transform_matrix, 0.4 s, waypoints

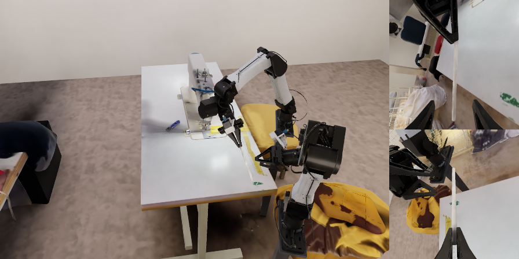R 212 61 139, -51 62 -59, 85 25 -47, 8. L 126 138 138, 91 -7 -42, -41 -43 -81, 53. Camera 210 951 885, 16 -78 -61, -98 -20 0
right matrix: 0.150 0.846 -0.511 0.212 0.741 0.245 0.625 0.061 0.654 -0.473 -0.590 0.139; gripper: 0.008
left matrix: 0.119 -0.407 0.906 0.126 -0.901 -0.428 -0.074 0.138 0.418 -0.807 -0.418 0.138; gripper: 0.053

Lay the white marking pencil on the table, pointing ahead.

right matrix: 0.151 0.846 -0.512 0.212 0.742 0.245 0.624 0.060 0.653 -0.474 -0.590 0.139; gripper: 0.000
left matrix: 0.090 -0.428 0.899 0.173 -0.915 -0.393 -0.096 0.128 0.394 -0.814 -0.427 0.117; gripper: 0.054
